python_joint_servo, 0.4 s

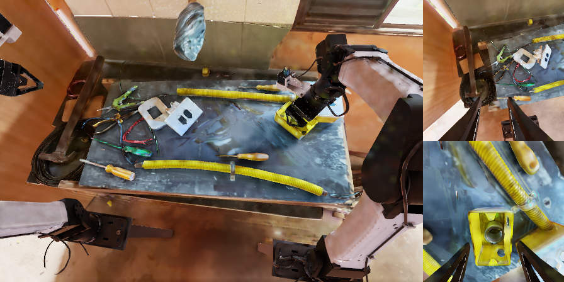R joints 4 113 85 -56 -7 -46, 392 -249 63, 9 14 -99, 77 -64 -2, 79. L joints 31 83 92 -78 18 37, 288 412 260, 44 -8 -89, -17 -99 1, 45. Camera 30 -72 638, 39 11 -91, 14 -99 -6
right.servo_j([0.068, 1.981, 1.491, -0.982, -0.128, -0.798])
right.gripper.move(0.079)
left.servo_j([0.539, 1.453, 1.601, -1.361, 0.310, 0.650])
left.gripper.move(0.045)

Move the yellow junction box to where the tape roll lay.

right.servo_j([0.027, 1.713, 1.499, -1.092, -0.226, -0.707])
left.gripper.move(0.046)
